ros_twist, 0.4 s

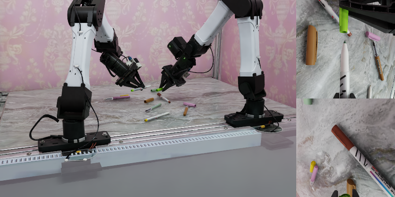R 367 -110 55, 55 37 -75, -63 -41 -66, 13. L 319 4 79, -18 -72 -67, -61 -45 65, 9. Camera -898 383 376, 91 -31 -26, -32 -95 0

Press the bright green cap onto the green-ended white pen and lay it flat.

right_twist: {linear: {x: -0.001, y: 0.000, z: 0.000}, angular: {x: 0.02, y: 0.01, z: 0.01}}
right_gripper: {position: 0.000}
left_twist: {linear: {x: 0.000, y: 0.000, z: 0.000}, angular: {x: 0.00, y: 0.00, z: 0.00}}
left_gripper: {position: 0.000}
